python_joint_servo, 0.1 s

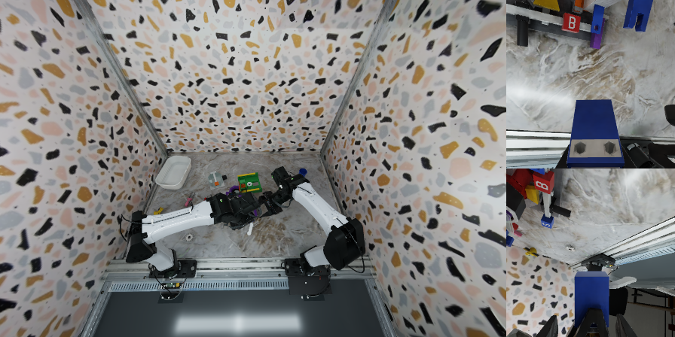R joints 25 82 69 -69 -44 87, 189 -88 200, -18 68 -71, -87 -45 -21, 46. L joints -67 94 85 -60 -7 -90, 158 -35 187, 25 -30 -92, 35 -86 38, 32. Camera -138 -48 898, 64 -2 -77, -1 -100 1
right.servo_j([0.440, 1.424, 1.209, -1.198, -0.776, 1.512])
right.gripper.move(0.046)
left.servo_j([-1.176, 1.643, 1.486, -1.046, -0.114, -1.573])
left.gripper.move(0.032)

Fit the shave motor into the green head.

right.servo_j([0.440, 1.423, 1.209, -1.205, -0.780, 1.507])
right.gripper.move(0.048)
left.servo_j([-1.176, 1.638, 1.483, -1.042, -0.114, -1.573])
left.gripper.move(0.000)
